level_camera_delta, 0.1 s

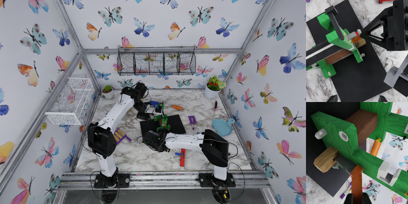R 85 785 390, 26 56 78, -4 -81 59, 11. L -12 669 424, 51 86 -4, -24 10 -96, 44. Camera 881, 0 78 63, 100 0 0

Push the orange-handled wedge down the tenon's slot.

R495506499502501489489 L500500500500500500501
